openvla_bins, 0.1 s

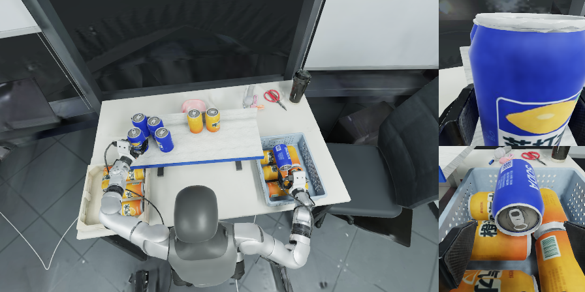R 298 109 1056, -11 -66 74, 99 -11 5, 80. L -342 -30 1053, 28 -79 55, 96 22 -18, 66. Camera 1070, -2 -55 -84

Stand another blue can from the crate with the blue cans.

128 128 128 129 128 128 241 128 129 129 126 128 129 118
